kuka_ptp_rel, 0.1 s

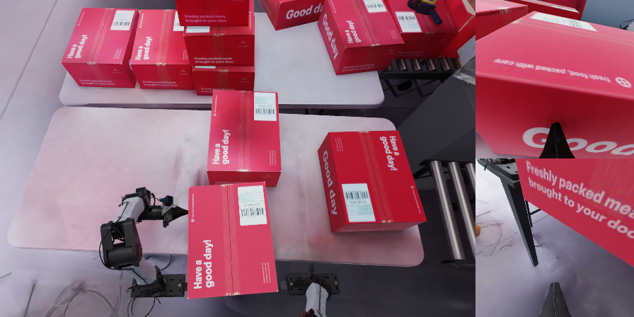R joints 142 122 61 -46 61 106, -134 -17 22, 65 60 -46, 69 -72 4, 0. L joints 11 104 55 -64 74 104, 266 195 132, 7 -96 -26, -98 -11 17, 0. Camera -17 0 1248, 42 -1 -91, -1 -100 1

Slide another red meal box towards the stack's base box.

R: PTP_REL {A1 0.25, A2 0.00, A3 -0.59, A4 -0.19, A5 -0.17, A6 -0.03}
L: PTP_REL {A1 -0.03, A2 0.14, A3 0.15, A4 -0.25, A5 -0.04, A6 0.27}
